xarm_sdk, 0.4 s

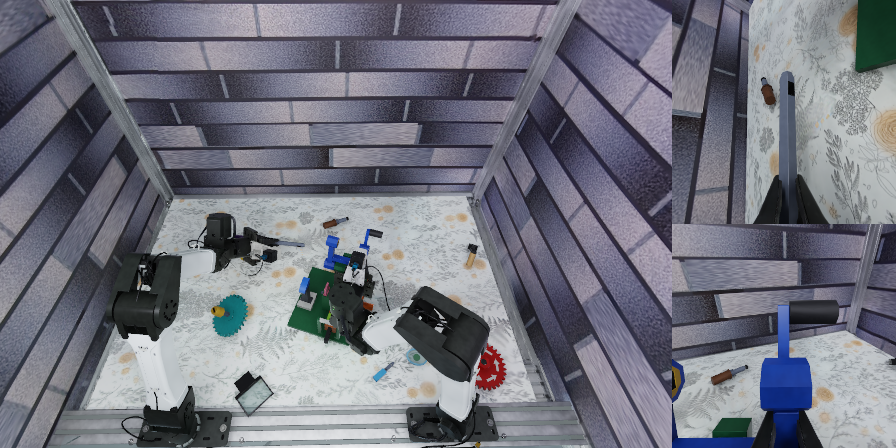R 356 -114 173, 95 -32 -3, -32 -95 -1, 14. L 471 143 93, 47 -75 -45, -61 9 -79, 12. Camera -115 -36 903, 63 -1 -78, -2 -100 0
right.set_servo_cartesian([355.8, -113.7, 172.9, -159.5, -88.3, -39.2])
right.set_gripper_position(128)
left.set_servo_cartesian([471.5, 142.9, 93.4, -120.0, -24.4, -134.4])
left.set_gripper_position(107)

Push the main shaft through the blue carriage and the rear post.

right.set_servo_cartesian([355.6, -113.6, 172.8, -162.6, -88.3, -36.0])
right.set_gripper_position(0)
left.set_servo_cartesian([411.3, 94.5, 127.6, -112.9, -19.7, -148.0])
left.set_gripper_position(0)
